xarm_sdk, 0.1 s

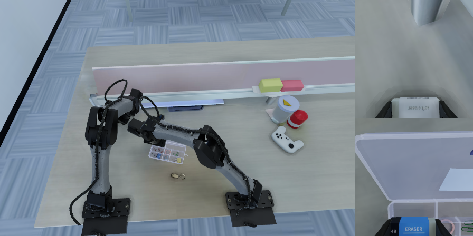R 294 82 56, 34 -11 -93, -29 -96 0, 48. L 470 307 17, 27 60 -76, 92 -38 2, 51. Camera -167 5 944, 55 -2 -83, -5 -100 -1
right.set_servo_cartesian([293.9, 82.1, 56.4, 179.8, -21.2, -16.5])
right.set_gripper_position(436)
left.set_servo_cartesian([470.4, 306.8, 16.7, 178.2, -40.7, 68.8])
left.set_gripper_position(468)

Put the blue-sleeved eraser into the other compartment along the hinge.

right.set_servo_cartesian([296.2, 82.5, 54.4, 179.7, -21.5, -16.0])
right.set_gripper_position(372)
left.set_servo_cartesian([463.8, 303.2, -1.8, 180.7, -38.2, 66.7])
left.set_gripper_position(370)
